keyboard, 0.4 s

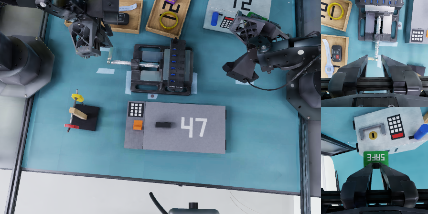R 268 627 364, 20 61 76, -92 -15 36, 11. L -127 608 301, 42 91 1, 1 0 -100, 25. Camera 790, 1 98 20, 100 -1 0

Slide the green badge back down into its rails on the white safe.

R> d1 f21 w4 i5 q6 l7 x11 L> x1
